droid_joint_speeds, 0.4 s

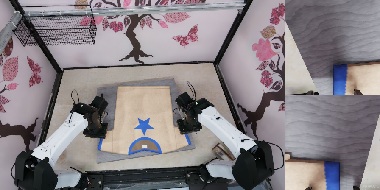R joints 24 77 59 -72 0 14, 192 -219 121, 0 0 -100, 15 -99 0, 44. L joints -25 80 63 -74 0 -15, 196 207 122, -2 1 -100, -16 -99 0, 44. Camera -97 3 922, 54 -2 -84, -6 -100 -1

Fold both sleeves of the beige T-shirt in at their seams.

[-0.02, 0.00, 0.00, 0.00, 0.00, -0.01, 0.84, -0.04, 0.01, 0.01, 0.01, 0.00, -0.10, 0.84]
